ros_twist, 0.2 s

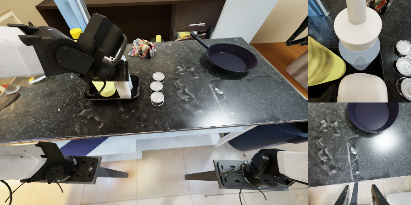R 279 -356 305, 47 1 -88, 0 -100 -1, 35. L 313 161 164, 69 6 -72, 5 -100 -3, 70. Camera -21 2 459, 56 3 -83, 3 -100 -1

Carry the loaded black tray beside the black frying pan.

right_twist: {linear: {x: 0.000, y: 0.000, z: 0.000}, angular: {x: 0.00, y: 0.00, z: 0.00}}
right_gripper: {position: 0.032}
left_twist: {linear: {x: -0.002, y: 0.000, z: 0.001}, angular: {x: 0.00, y: 0.00, z: 0.00}}
left_gripper: {position: 0.070}
